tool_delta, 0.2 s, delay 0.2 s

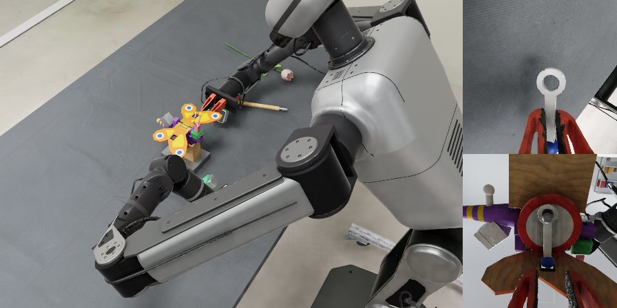R -74 872 960, -55 0 -83, 83 9 -55, 18. L -4 938 636, 59 80 2, 78 -59 20, 7. Camera 983, 0 74 67, 100 0 0

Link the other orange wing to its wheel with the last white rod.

R500500500500500500501 L538475454460511410493
